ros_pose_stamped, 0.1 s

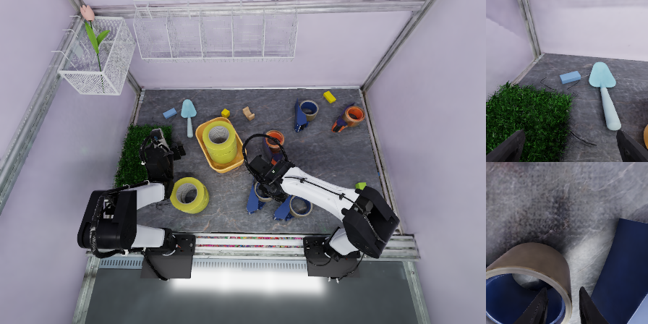R 196 -94 48, 5 -6 -100, -51 -86 2, 30. L 395 341 105, 92 24 -31, 24 -97 -3, 92. Camera 0 0 851, 38 3 -93, 2 -100 -3
right_pose: {position: {x: 0.1962, y: -0.0943, z: 0.0484}, orientation: {x: 0.964, y: -0.262, z: 0.034, w: 0.021}}
right_gripper: {position: 0.0305}
left_pose: {position: {x: 0.3946, y: 0.3411, z: 0.1050}, orientation: {x: -0.804, y: -0.088, z: -0.582, w: 0.083}}
left_gripper: {position: 0.0918}

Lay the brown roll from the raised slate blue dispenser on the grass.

right_pose: {position: {x: 0.1964, y: -0.0951, z: 0.0802}, orientation: {x: 0.964, y: -0.261, z: 0.036, w: 0.025}}
right_gripper: {position: 0.0316}
left_pose: {position: {x: 0.3947, y: 0.3411, z: 0.1052}, orientation: {x: -0.804, y: -0.088, z: -0.582, w: 0.083}}
